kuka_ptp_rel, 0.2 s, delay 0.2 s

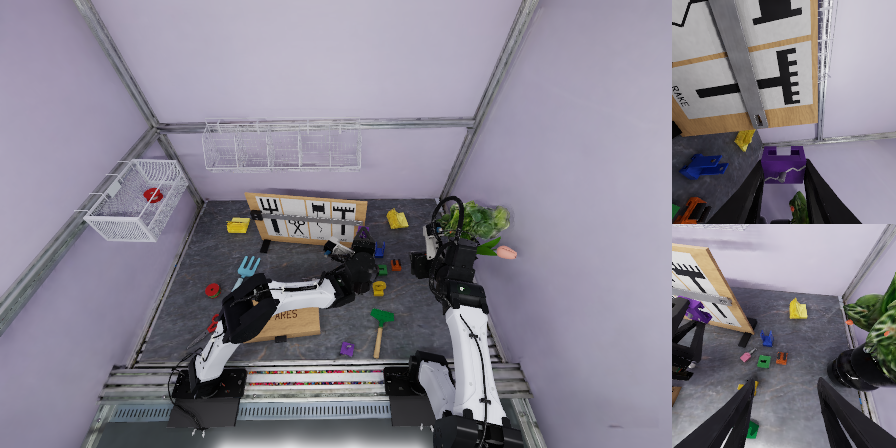R joints -12 51 50 -36 -16 -12, 295 -319 235, 81 11 -57, 14 -99 -1, 62. L joints -64 127 90 34 -57 -84, 382 -152 217, 99 -12 -5, 3 -15 99, 38. Camera -120 -66 886, 63 0 -77, -1 -100 -1

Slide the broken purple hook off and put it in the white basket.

L: PTP_REL {A1 1.31, A2 -4.94, A3 -3.47, A4 -2.89, A5 0.86, A6 2.39}
L: GRIP(34.7)
